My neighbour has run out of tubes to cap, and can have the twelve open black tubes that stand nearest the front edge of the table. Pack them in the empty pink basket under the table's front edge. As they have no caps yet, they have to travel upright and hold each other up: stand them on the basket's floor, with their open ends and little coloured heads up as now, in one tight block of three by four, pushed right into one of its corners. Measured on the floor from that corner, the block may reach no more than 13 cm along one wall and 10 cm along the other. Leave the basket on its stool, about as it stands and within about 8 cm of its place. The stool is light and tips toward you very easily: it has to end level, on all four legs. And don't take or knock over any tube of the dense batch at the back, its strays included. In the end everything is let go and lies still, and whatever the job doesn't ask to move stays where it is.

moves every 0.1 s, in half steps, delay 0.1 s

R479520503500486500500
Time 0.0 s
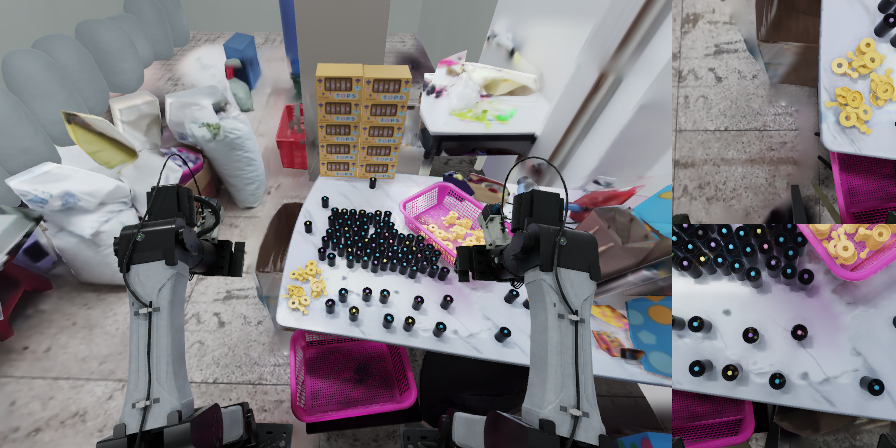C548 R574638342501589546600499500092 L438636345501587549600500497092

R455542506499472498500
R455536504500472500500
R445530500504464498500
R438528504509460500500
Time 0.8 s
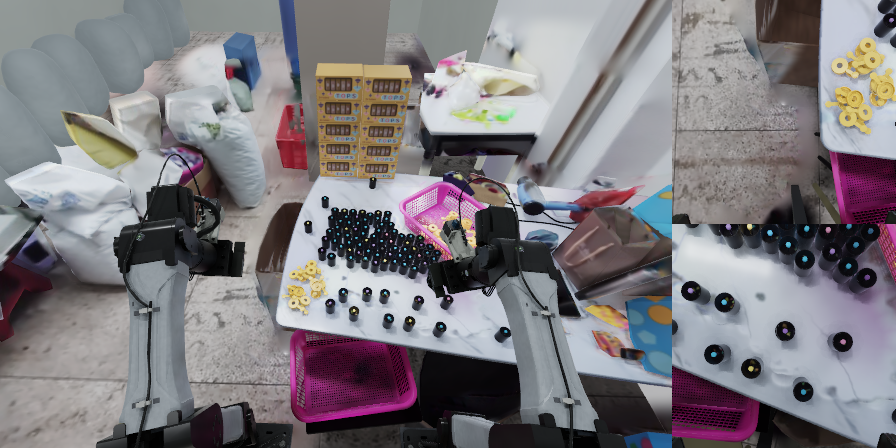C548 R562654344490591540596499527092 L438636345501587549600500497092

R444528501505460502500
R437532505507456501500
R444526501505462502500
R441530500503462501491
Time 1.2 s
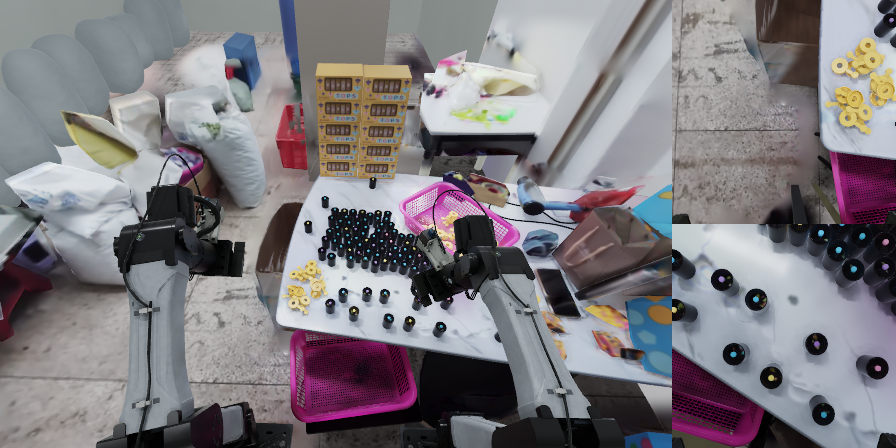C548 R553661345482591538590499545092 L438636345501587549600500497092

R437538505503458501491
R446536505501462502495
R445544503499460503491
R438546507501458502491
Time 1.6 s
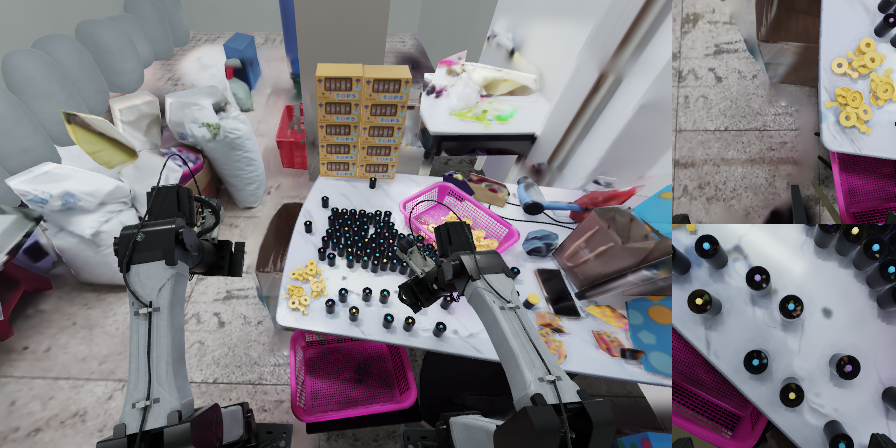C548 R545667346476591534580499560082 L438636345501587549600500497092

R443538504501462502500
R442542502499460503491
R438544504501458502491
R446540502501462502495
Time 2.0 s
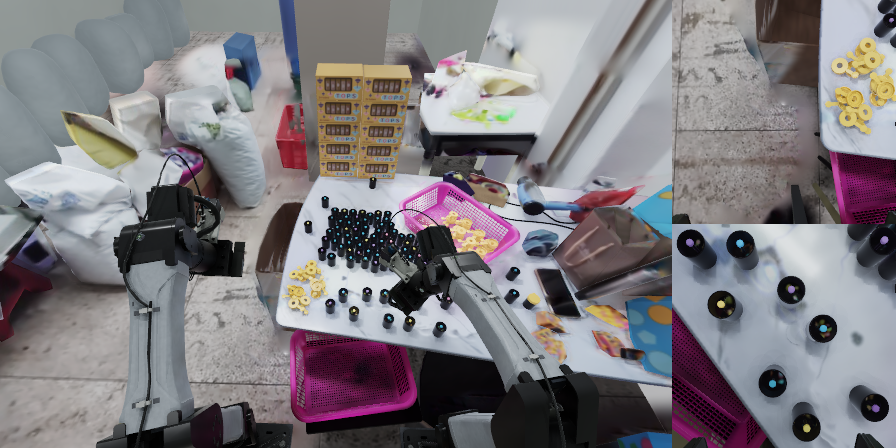C548 R537675347471591529568499573069 L438636345501587549600500497092

R444546501499460503500
R439546506501456502500
R446540502501462502500
R447542499499462503500
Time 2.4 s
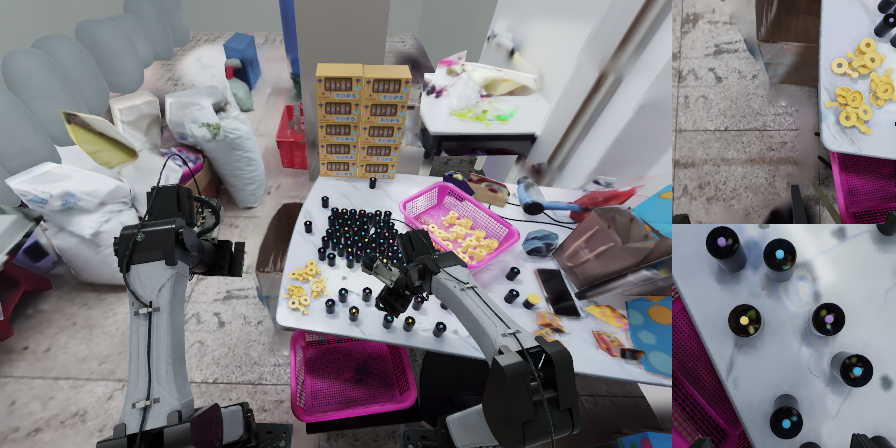C548 R530683348467592522553499585067 L438636345501587549600500497092

R451538502502464504500
R449538503502464504500
R461528499502472504500
R467522498500474504500
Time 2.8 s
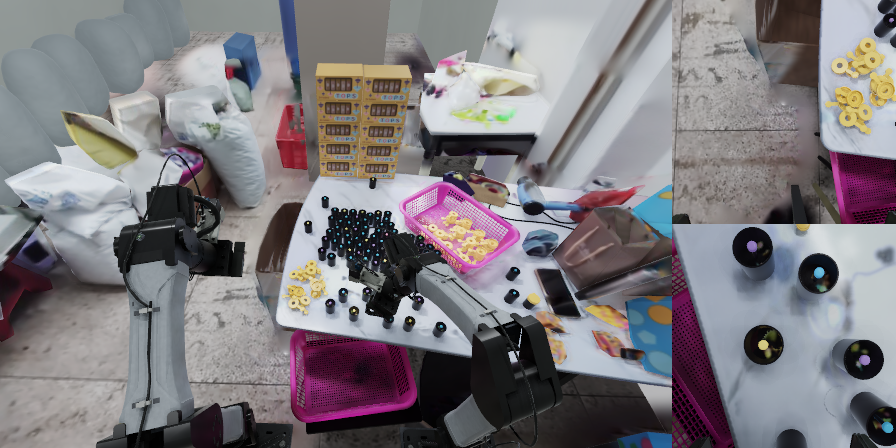C548 R523690349464592516539499592067 L438636345501587549600500497092

R468518499500476504500
R469518501500478504500
R469510506503480505500
R472504506505482504500
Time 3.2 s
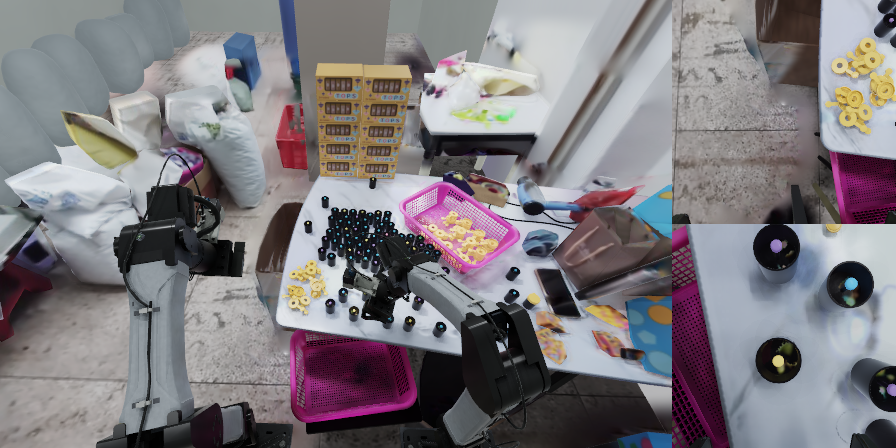C548 R521695348464592511531501595067 L438636345501587549600500497092

R473502508505484504500
R472502511506484506500
R473500513506484506500
R474496512506486506500
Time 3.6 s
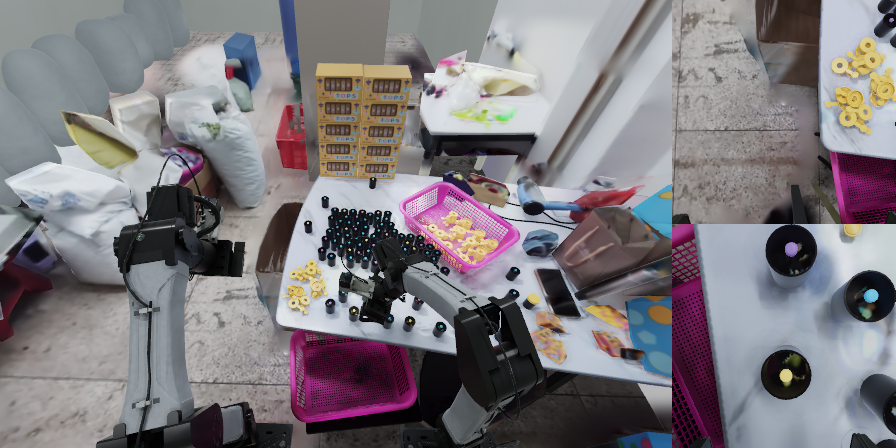C548 R519697348464593509526501597067 L438636345501587549600500497092

R476490511506490506500
R480484513507492508500
R480484513507494508500
R483484514507494508500
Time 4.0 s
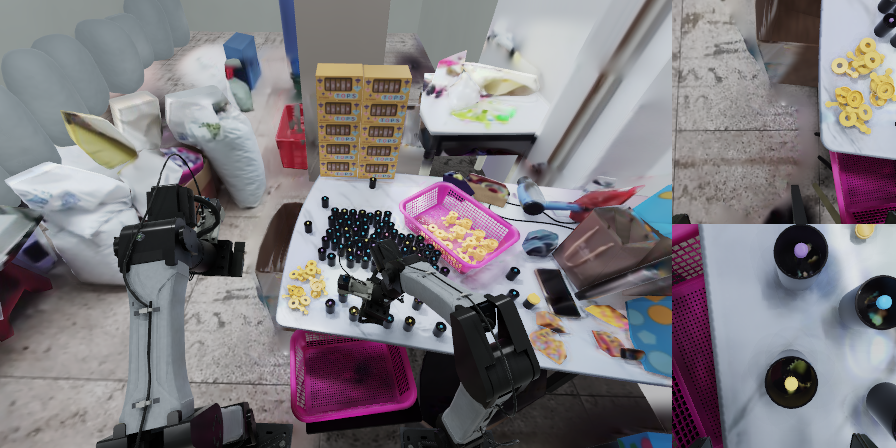C548 R518699348464593508523501597067 L438636345501587549600500497092

R482484512506494506500
R485486510505494504500
R489488508503496505500
R494494506
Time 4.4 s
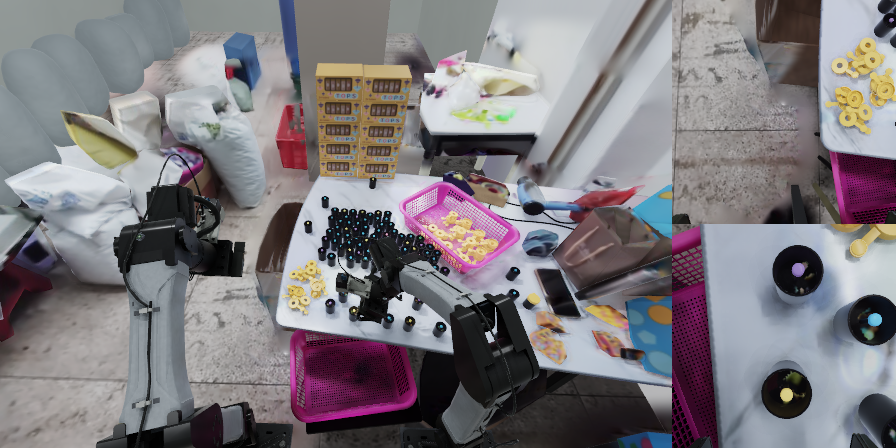C548 R516697349461592509521500598067 L438636345501587549600500497092

hold
hold
hold
hold
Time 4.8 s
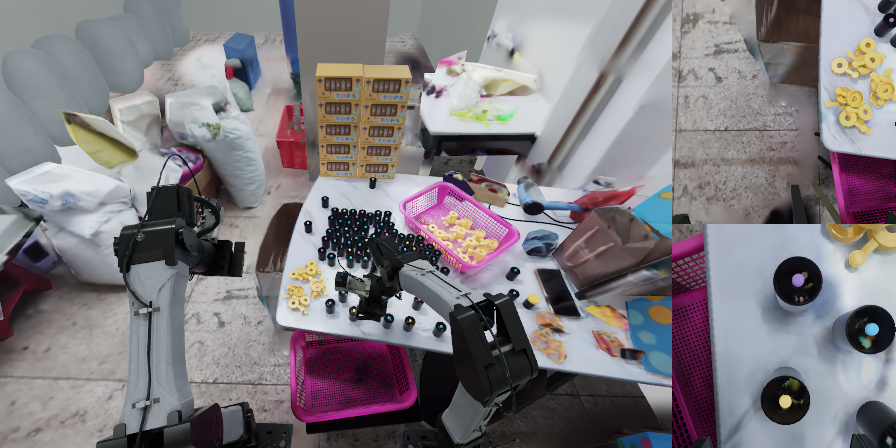C548 R516697349460591508520500598067 L438636345501587549600500497092

R495516503
R489528504
R484536500
R490534490495502496500
R497534486494504497500
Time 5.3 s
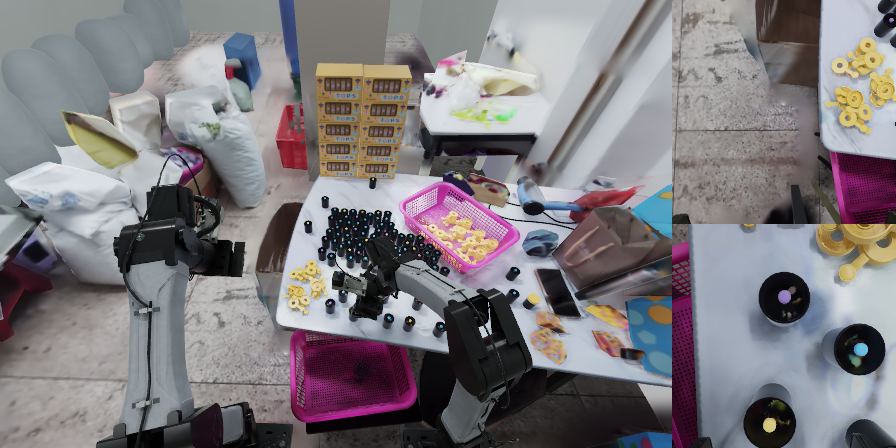C548 R513699352459590511519497598067 L438636345501587549600500497092

R504536486493506495500
R509540484493506495500
R509544479490504494500
R511544478490504494500
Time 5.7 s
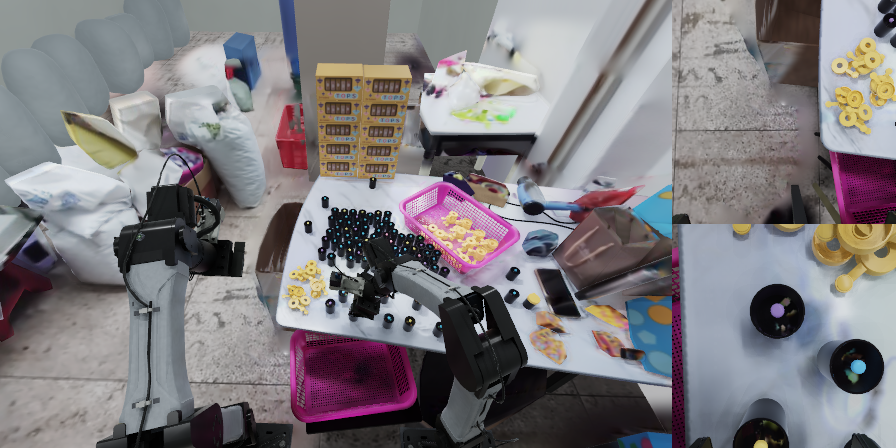C548 R512701353458590512519496598067 L438636345501587549600500497092

R509542479490504494500
R511538478492504493500
R511532478493504495500
R511528478493504495500
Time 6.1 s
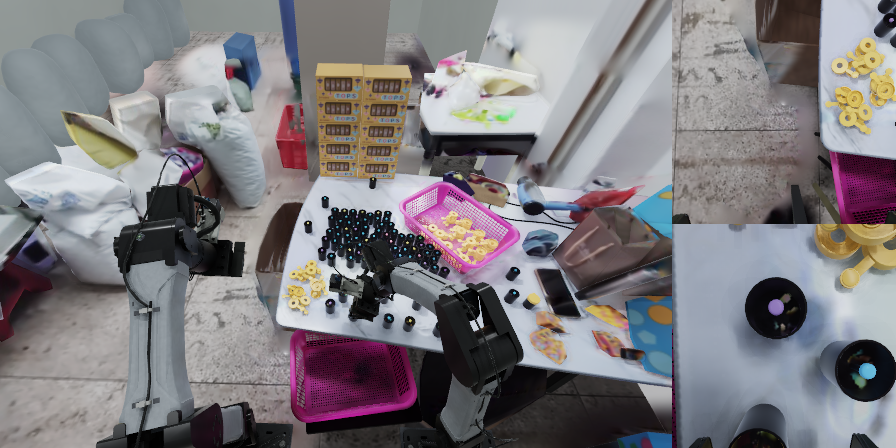C548 R511704353458590511519496598067 L438636345501587549600500497092

R511524478492504493500
R511524478490504494500
R511524478492504493500
R511522478493504495500
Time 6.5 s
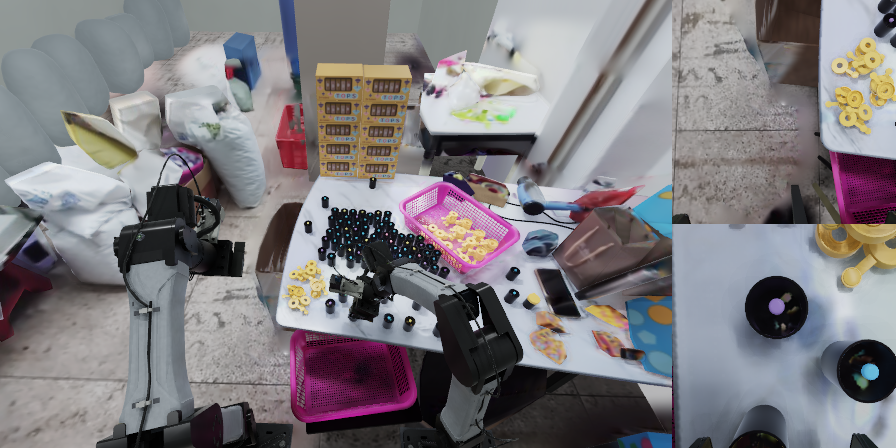C548 R512704353458590511519496598067 L438636345501587549600500497092

R510518481493504495500
R506510490496504497500
R503504496
R503502496
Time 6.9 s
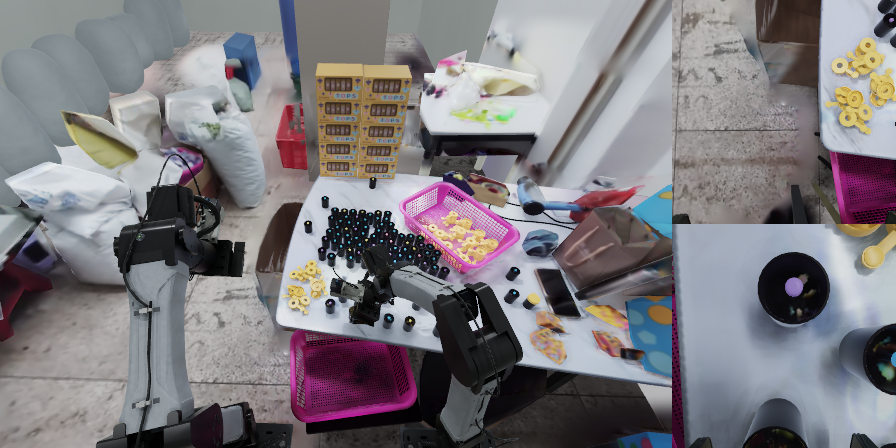C548 R513707351460591509520499598067 L438636345501587549600500497092

hold
hold
hold
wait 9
R501498502500500500460
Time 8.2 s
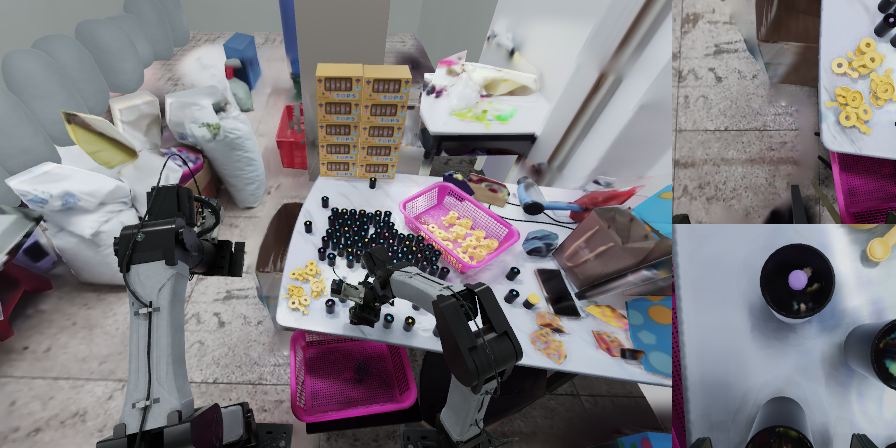C548 R513707350461591509521500598067 L438636345501587549600500497092

R499498503500500500460
R499498503500500500473
R498498501500500500490
R498498501500500500491
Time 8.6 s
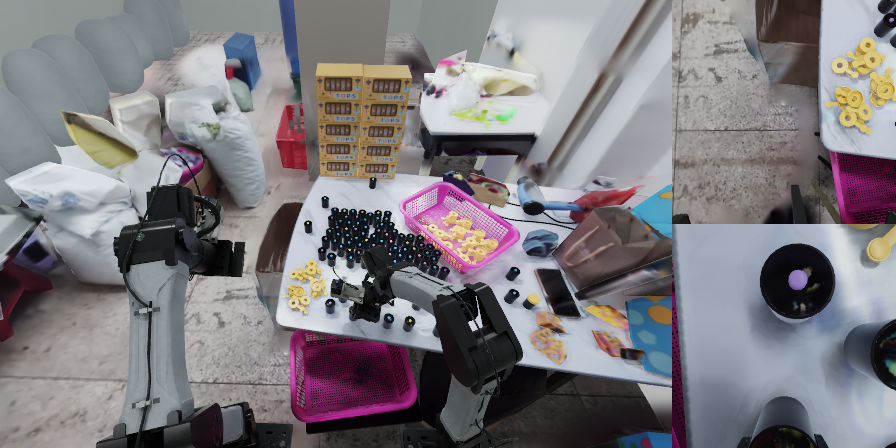C548 R513707350461591509521500598028 L438636345501587549600500497092

R499498503500500500491
R499498503500500500491
R499478503
R499458503
R487446480503484501490
R471440464509470504490
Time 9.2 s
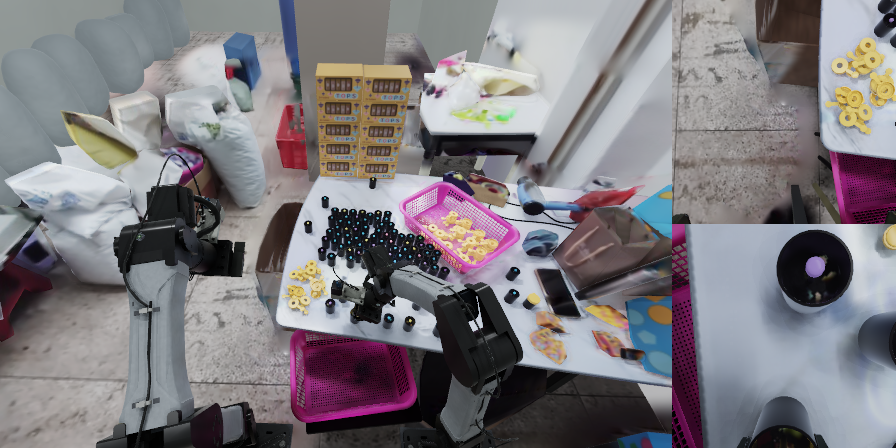C548 R514706348462592504521504598027 L438636345501587549600500497092

R468448467512468505490
R463462457510462506490
R460476444507458505490
R465482449506462506490
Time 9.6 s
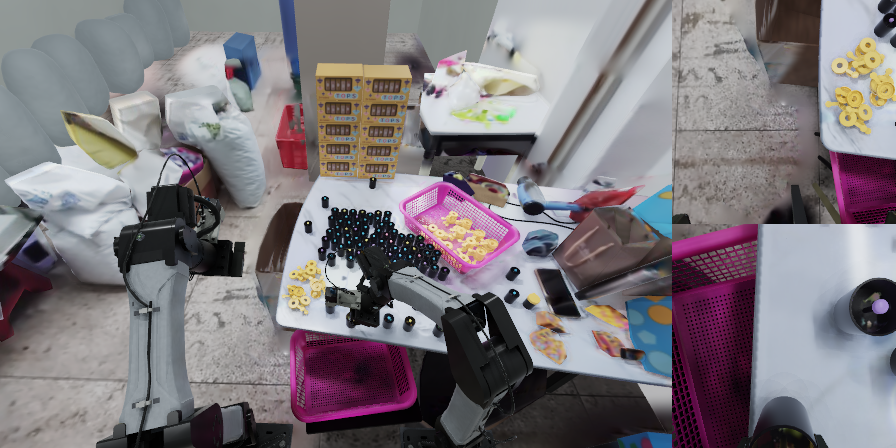C548 R510700341462592501506501600027 L438636345501587549600500497092

R467498440503460505490
R469516430500458504490
R472520433497464504490
R473528437499462503490
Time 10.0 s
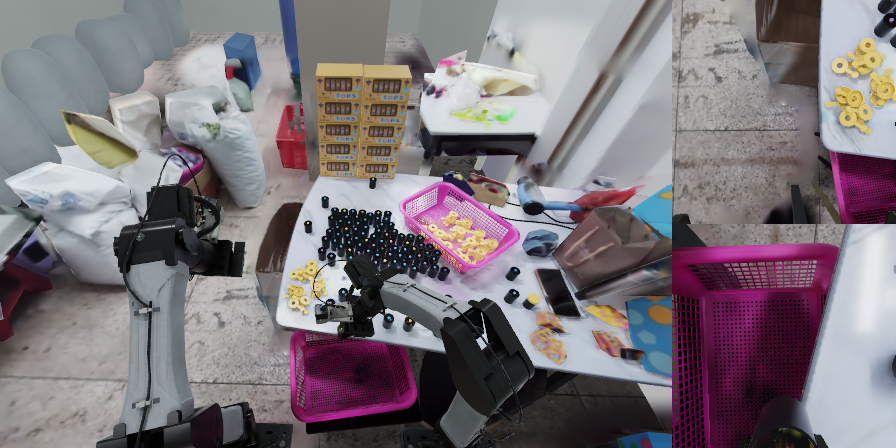C548 R504700332461592495486500599027 L438636345501587549600500497092

R467536440500458504490
R474534448500462504490
R476550447496460502490
R477566446496458500490
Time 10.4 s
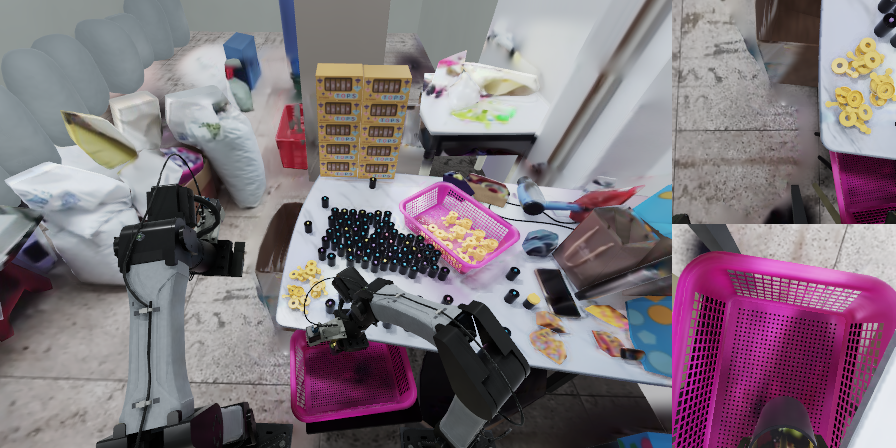C548 R499704325461592489468497595027 L438636345501587549600500497092

R481566449495464498490
R484570450493460499490
R481574453496458500490
R485568456495462498490
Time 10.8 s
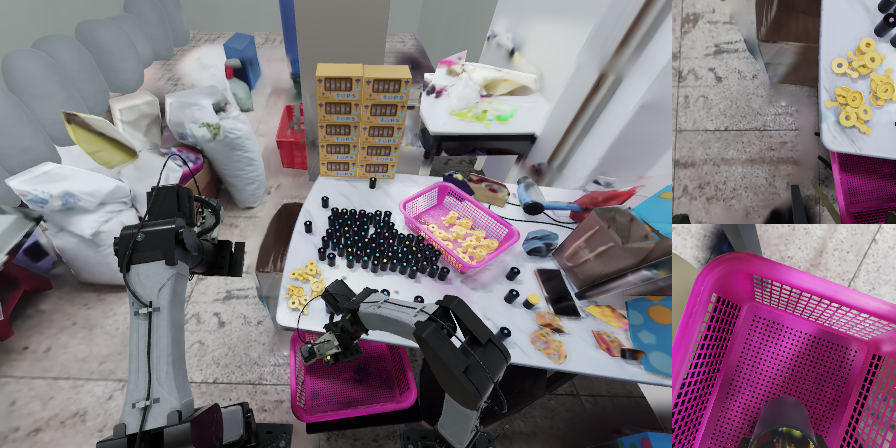C548 R495712319464592483451497587027 L438636345501587549600500497092

R489570456493462499490
R491566462494464501490
R491568462495464498490
R494550469496472500490
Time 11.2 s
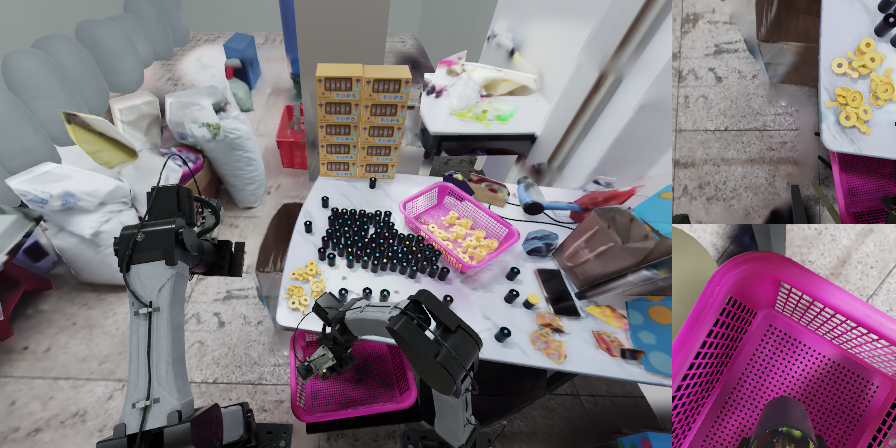C548 R493722314469592476436499577027 L438636345501587549600500497092

R492540477496476502490
R491536484496478502490
R492536481496478502490
R489532488497480504490
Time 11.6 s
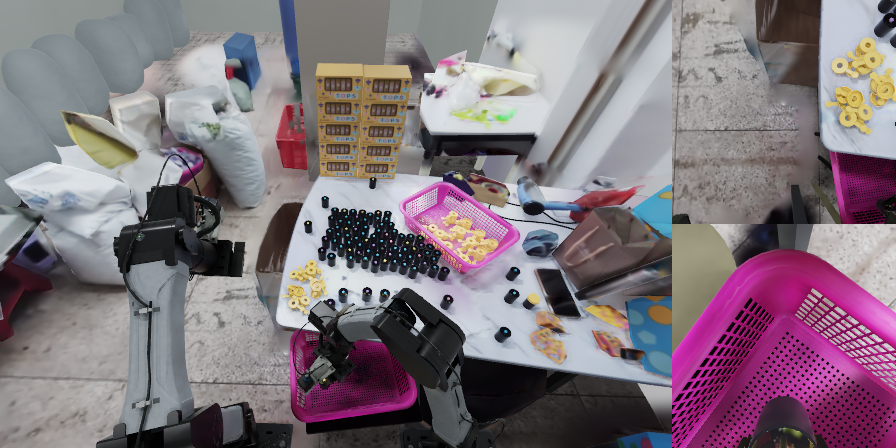C548 R493728310473592471428501570027 L438636345501587549600500497092

R485524493498484505490
R485524494497486504490
R485522493497486504490
R485522493497486504490
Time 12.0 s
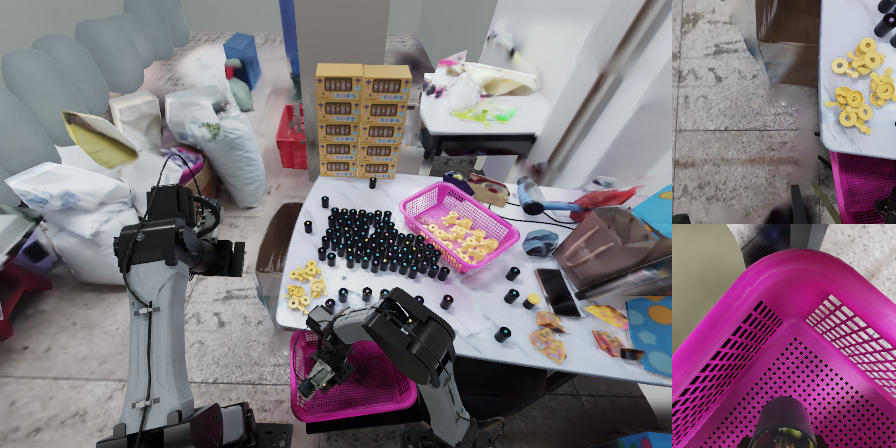C548 R492731309475592469424501565027 L438636345501587549600500497092

R485520494497488504490
R489516497497490504490
R490510499498492505490
R490508499498494505490
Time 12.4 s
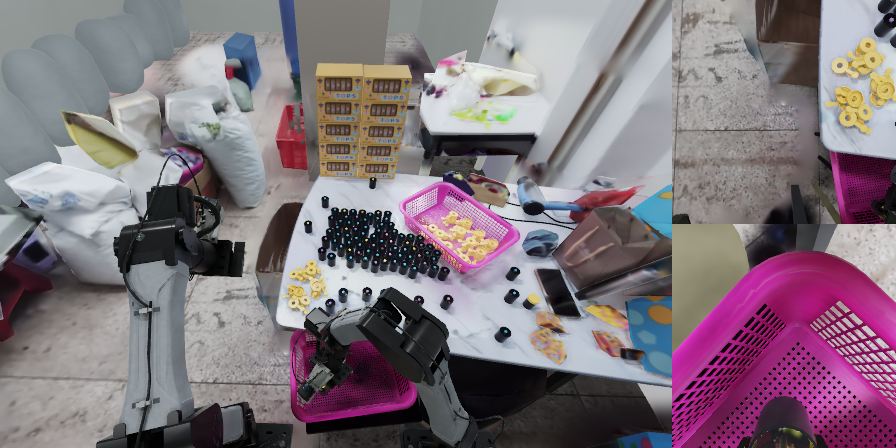C548 R492733309476592468422501562027 L438636345501587549600500497092

R490508499497496504490
R492508498
R492506498
R495504498
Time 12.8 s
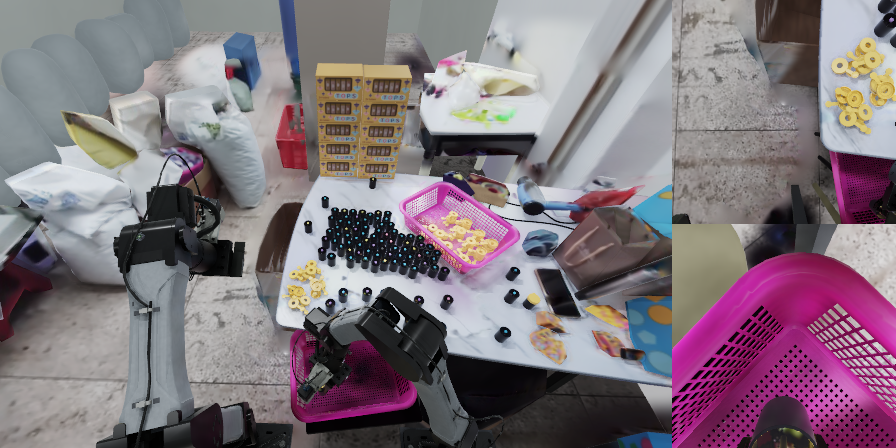C548 R491734309475591468421500561027 L438636345501587549600500497092

R497502499
hold
hold
hold
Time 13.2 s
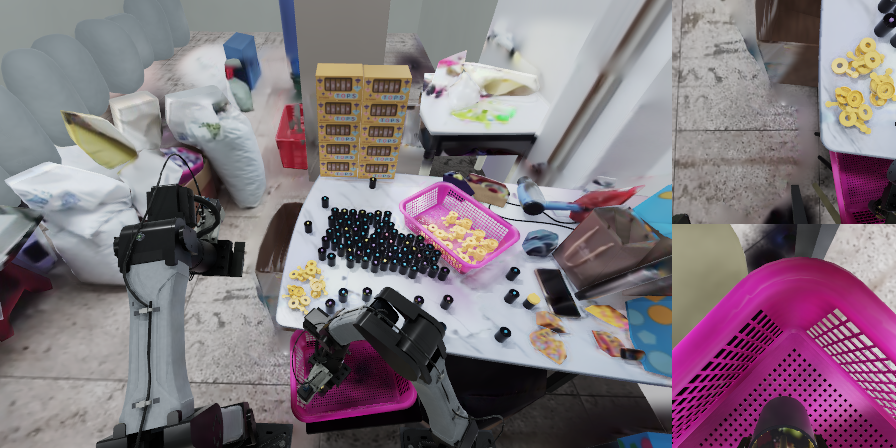C548 R490734308475591467420500560027 L438636345501587549600500497092

R488526491
R476552481
R473570467
R485556469496504493490
R491536480497506495490
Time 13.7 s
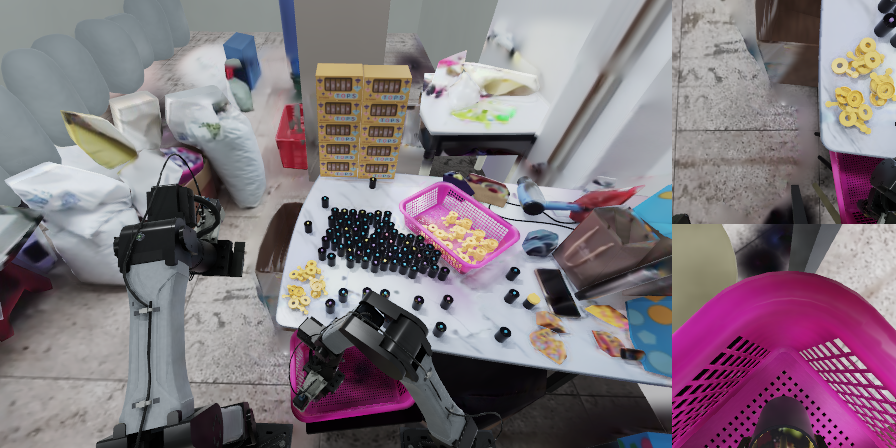C548 R486743305474591467418497557027 L438636345501587549600500497092

R494532494498508496490
R499540498498508496490
R505536497497506495490
R505528493497506495490
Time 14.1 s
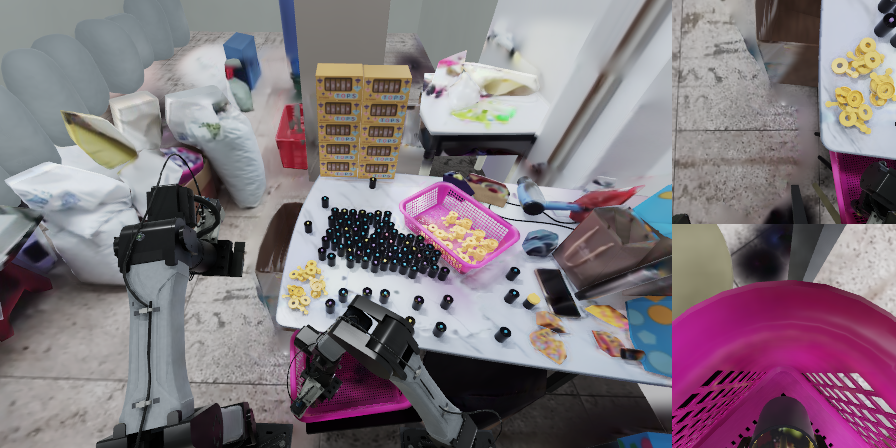C548 R485749304474591467418498558027 L438636345501587549600500497092

R497522495498506496490
R498516496498506496490
R496510493498506496490
R492504490498506496490
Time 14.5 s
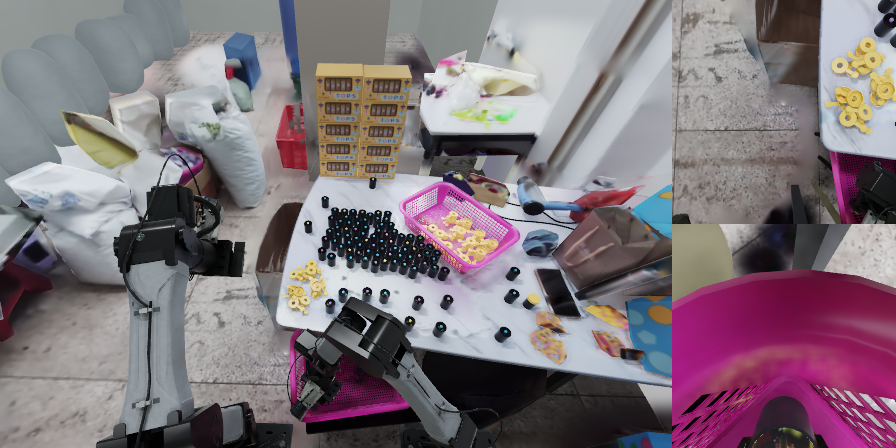C548 R484753303475591467419498558027 L438636345501587549600500497092

R491502491
R491502491498506496490
R492502493498506496490
R496502489498506496490
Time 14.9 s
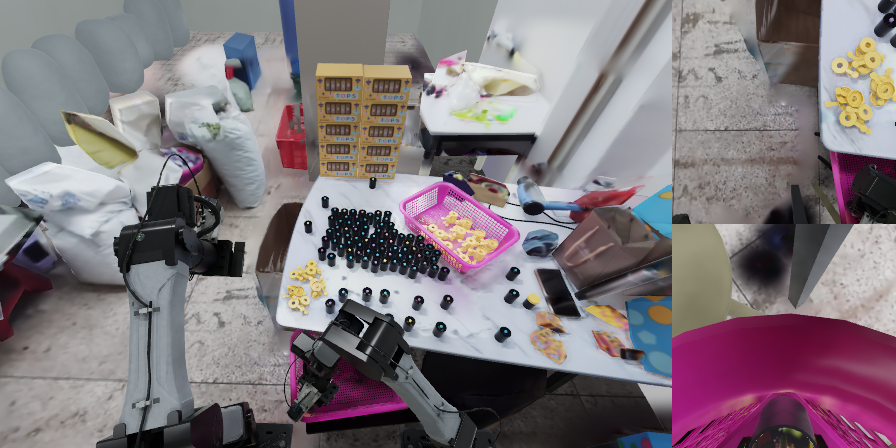C548 R482753302475591467418498558027 L438636345501587549600500497092

R501502486499506498490
R505502488498506496490
R511502487497506495490
R517502489496506493490
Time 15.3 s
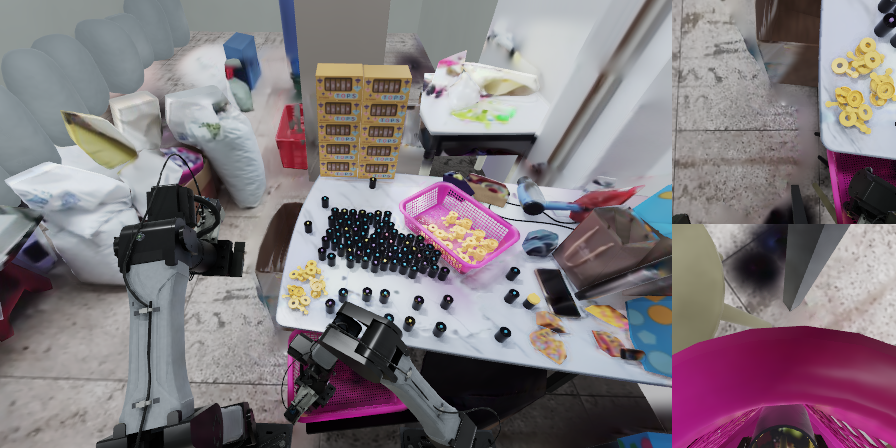C548 R480753301473591468419496558027 L438636345501587549600500497092

R517502489496506493490
R517502489497504495490
R517502489497504495490
R515502490497504495490
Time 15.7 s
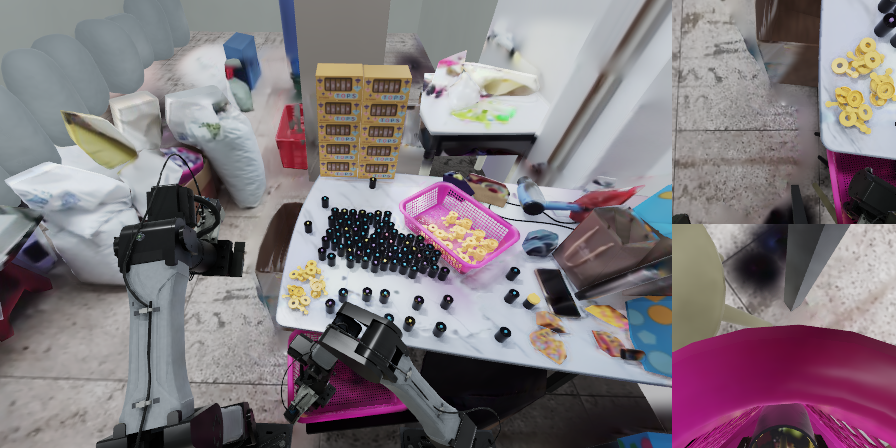C548 R481753301474591468419498559027 L438636345501587549600500497092

R509500495
R504498500
hold
hold
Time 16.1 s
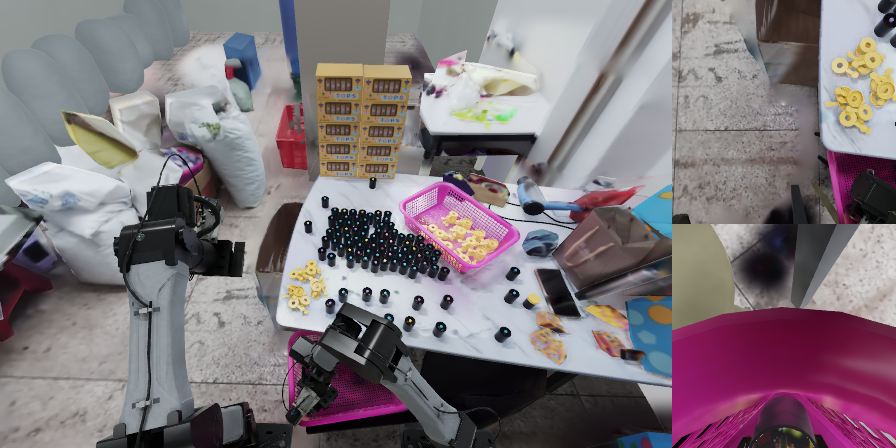C548 R482754300475591467420500560027 L438636345501587549600500497092

R499496503
R497496504
R497496504
R497496504
R497496504
R497496504
R497496504
R497496504
R497496504
R497496504
R497496504
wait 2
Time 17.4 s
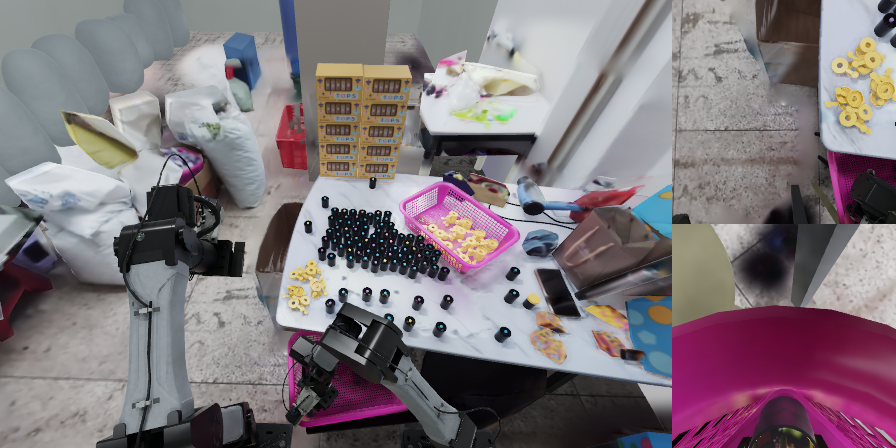C548 R482753300475591467420500560027 L438636345501587549600500497092

hold
hold
R500500500500500500514
R500500500500500500509
hold
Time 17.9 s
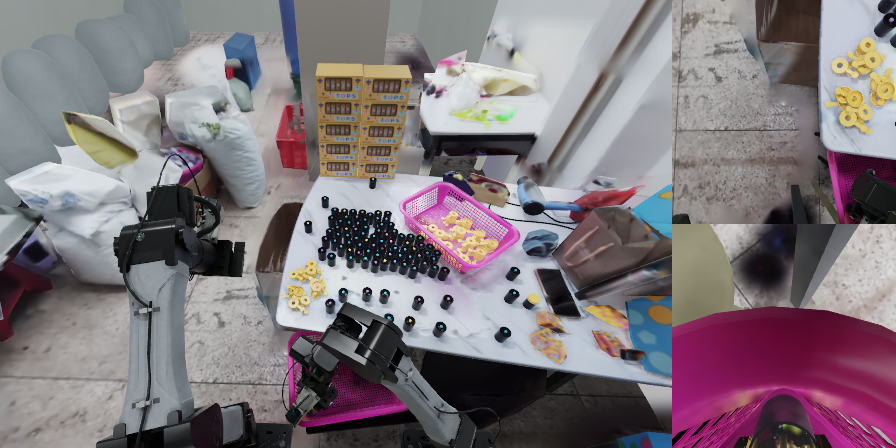C548 R482753300475591467420500560034 L438636345501587549600500497092

hold
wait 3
R508500510
R515498519
R516496525
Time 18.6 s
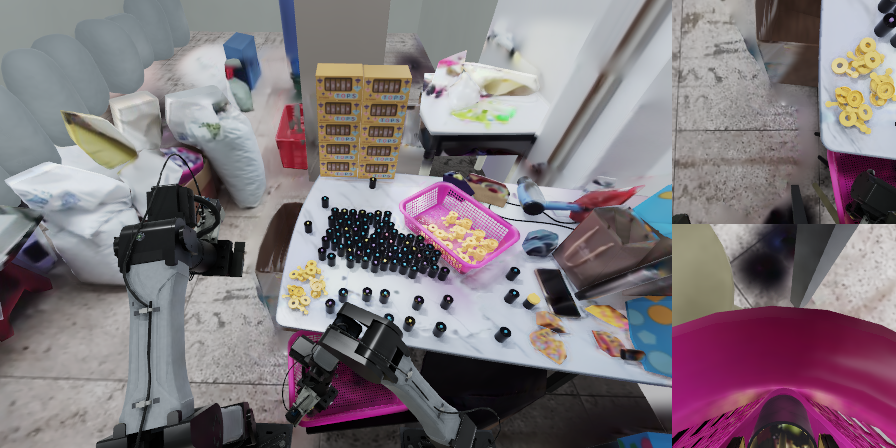C548 R482753300475591467420500560036 L438636345501587549600500497092

R519494526
R512488518
R506480511
R513442525504498500500
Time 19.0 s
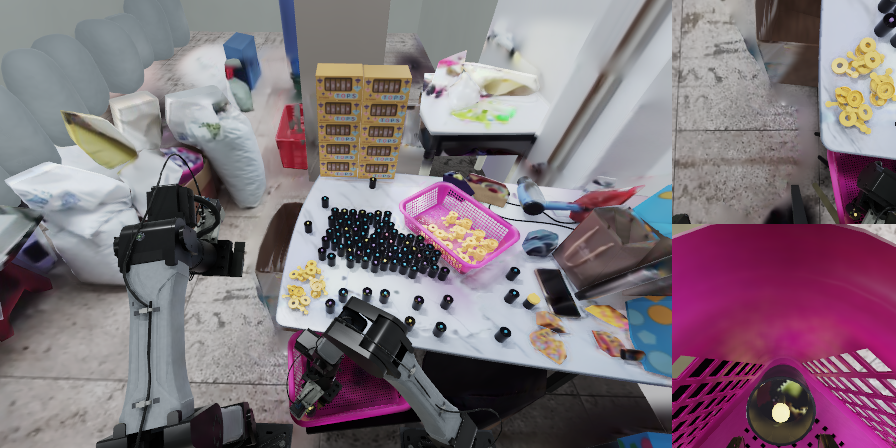C548 R485752303475591467421500561036 L438636345501587549600500497092

R524406539506504499500
R523382558507506501500
R519378565510506501500
R513382566510504501500
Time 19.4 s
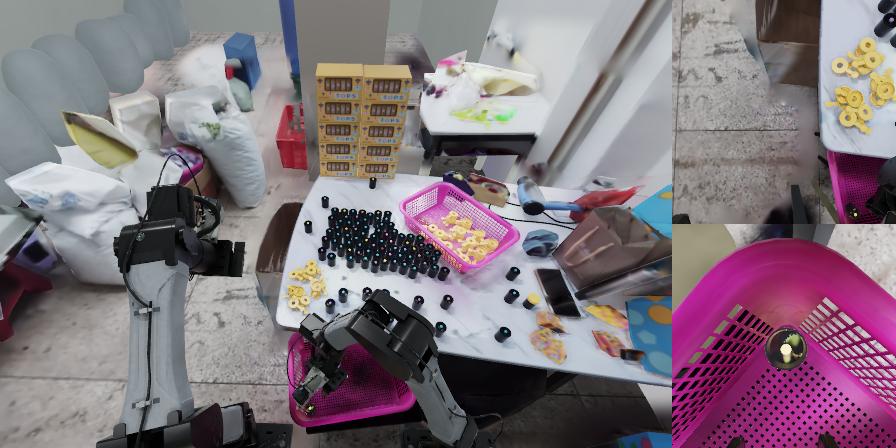C548 R490736308477592468423503564036 L438636345501587549600500497092

R502380574512502505500
R497376582513502507505
R498376583512500505505
R497378586512500505513
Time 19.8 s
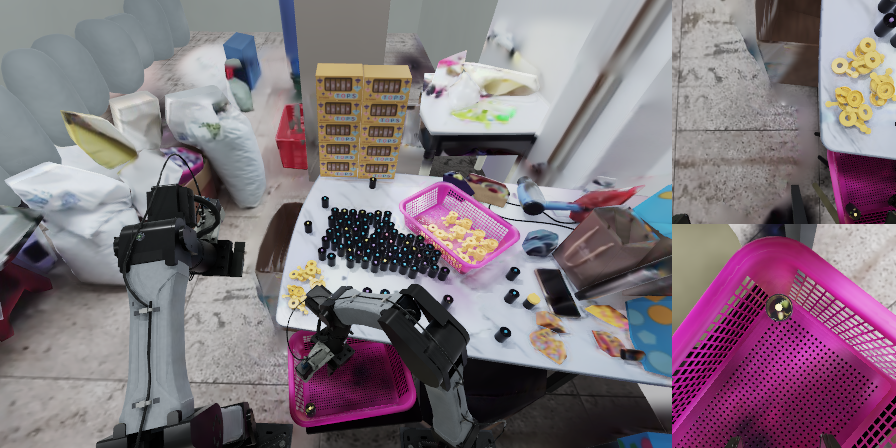C548 R493715317478593470426504567039 L438636345501587549600500497092

R497380591512500505511
R497388595512500505515
R497396599512500505510
R498432601511500503508
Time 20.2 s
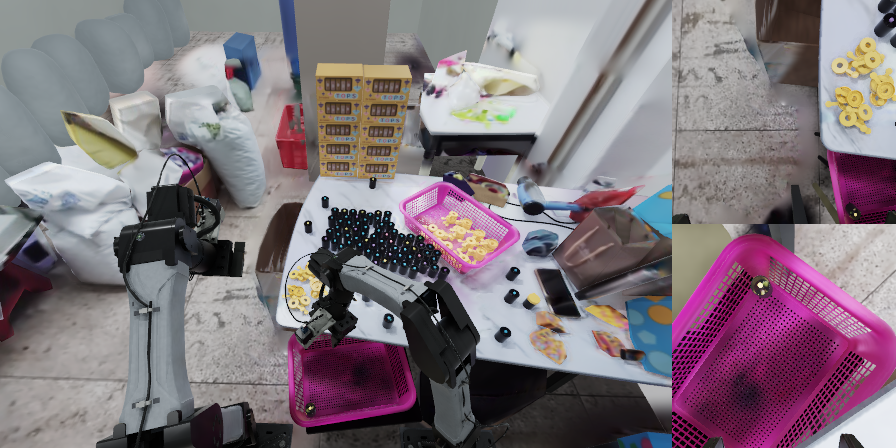C548 R494693329477594473428502570058 L438636345501587549600500497092

R500474600
R504504591
R508536585500498496500
R506554577
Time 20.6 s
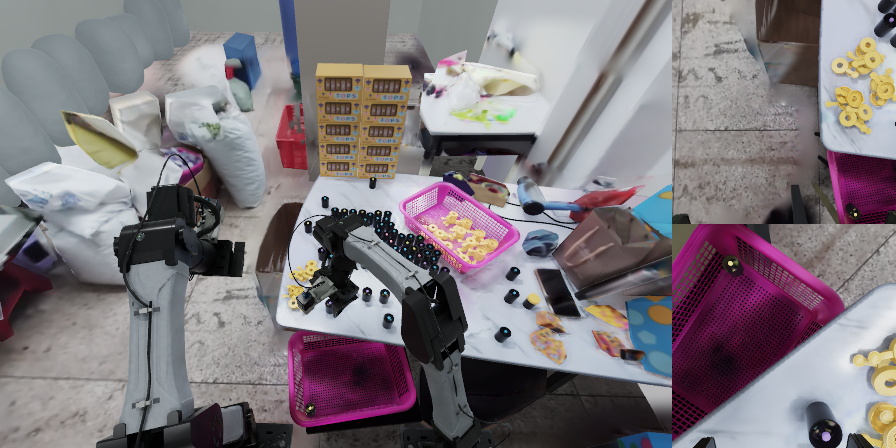C548 R495683344475594478430498571063 L438636345501587549600500497092

R506564565
R505560554498498496500
R503556544
R501552536
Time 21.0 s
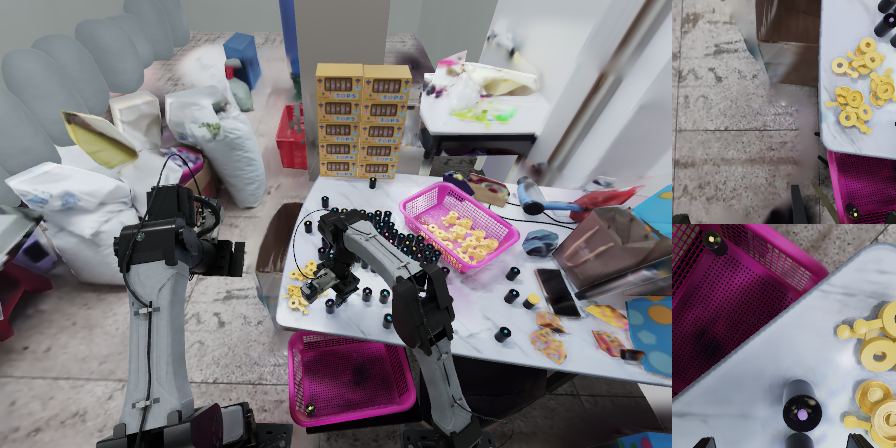C548 R496689352476594477430500572063 L438636345501587549600500497092

R501550531
R499548528
R500546525
R500544525501498497500
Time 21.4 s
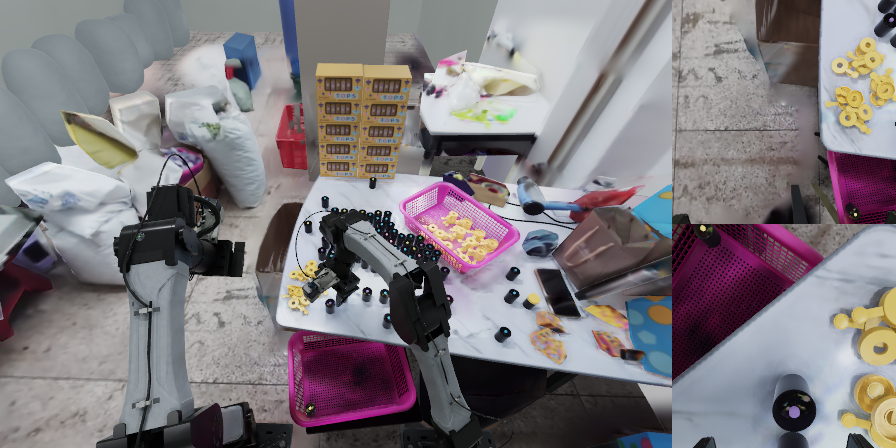C548 R497693355476595478430499572063 L438636345501587549600500497092

R502544524
R504544523
R503546519
R504544516
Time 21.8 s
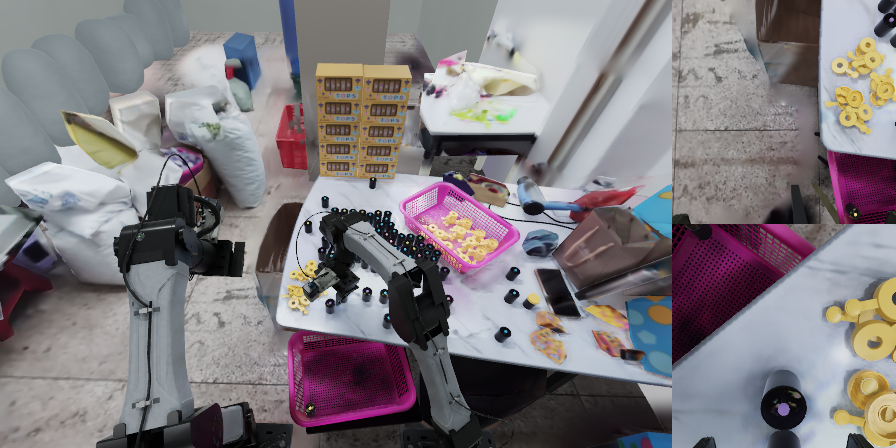C548 R497695357476595480430498572063 L438636345501587549600500497092

R502540512
R502536512
R502534512
R501534511
R501534511
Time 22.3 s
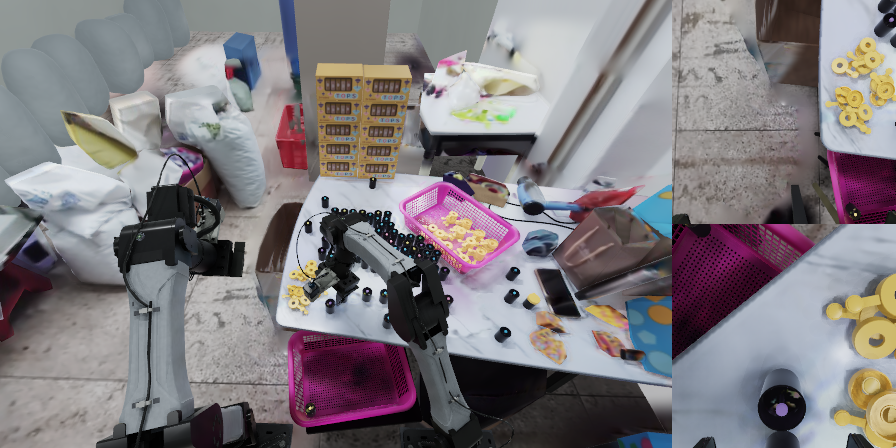C548 R497696357476595479430498572063 L438636345501587549600500497092

R501528511
R500512509
R499500507
R497496504
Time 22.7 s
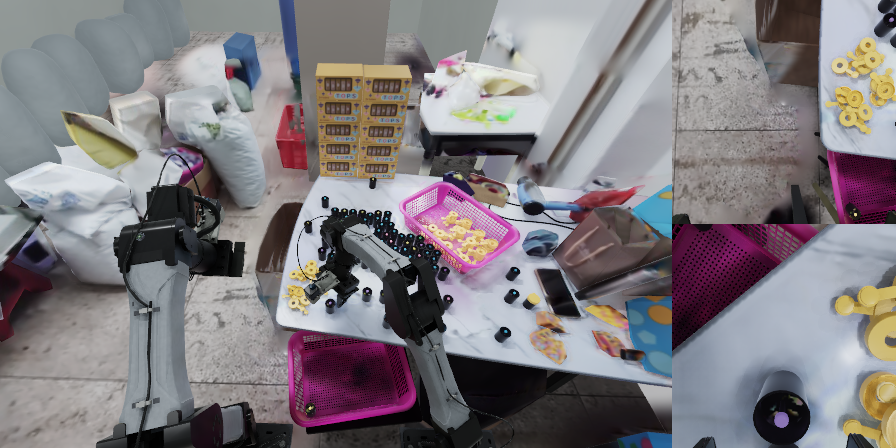C548 R497701358478595477430501571063 L438636345501587549600500497092

hold
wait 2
R496508493
R496514489500502500500
R499520478
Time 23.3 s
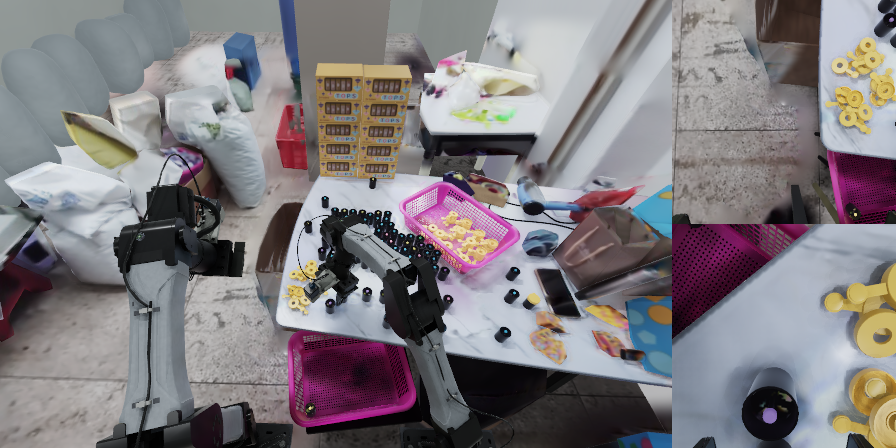C548 R496701360476595480430498571063 L438636345501587549600500497092

R503518469494502497500
R501510477495502498500
R498504483
R496506484
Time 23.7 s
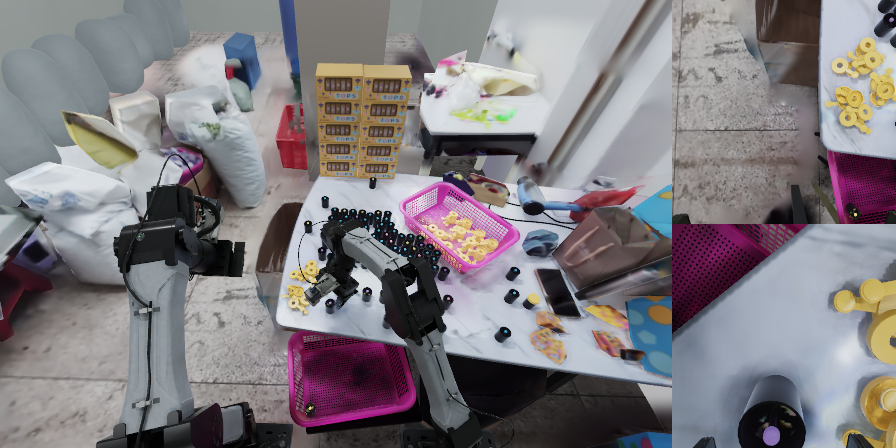C548 R497705359477595479430499571063 L438636345501587549600500497092

R498512483
R498514480495502498500
R499510478494502497500
R501508477494502497500
